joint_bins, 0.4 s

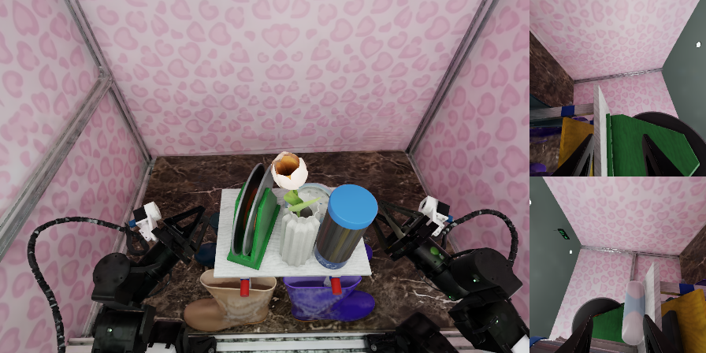R joints 30 22 42 -9 -9 89, 186 -173 403, 77 62 16, 14 7 -99, 48. L joints -3 21 40 -12 35 -88, 191 194 391, 78 -62 10, -14 -1 99, 48. Camera -119 55 892, 64 1 -77, -1 -100 -2

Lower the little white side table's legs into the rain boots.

128 128 128 128 128 128 131 127 128 129 128 126 128 131
